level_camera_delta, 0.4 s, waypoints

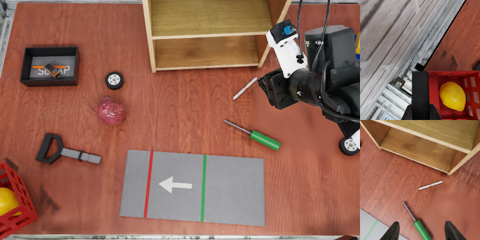R 194 605 338, -27 77 58, 91 0 42, 50. L -488 616 84, -33 84 44, 84 4 54, 18. Camera 855, 0 93 37, 100 0 0

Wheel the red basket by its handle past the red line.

R500500500500500500501 L504478524519506503482
